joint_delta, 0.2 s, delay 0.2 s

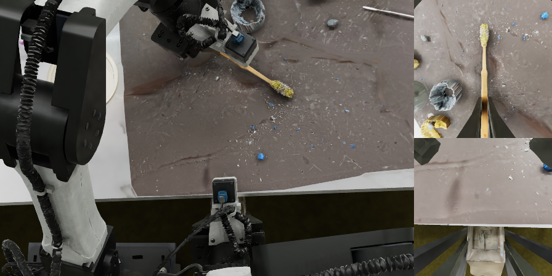R joints 97 115 44 -23 40 95, 77 42 -56, 64 2 -77, 5 -100 1, 51. L joints -15 116 77 -54 25 111, 323 58 29, -15 -41 -90, -82 56 -12, 10. Camera -2 10 836, 23 7 -97, 0 -100 -7

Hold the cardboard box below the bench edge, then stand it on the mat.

R497496496506501500499 L502486492514503502490
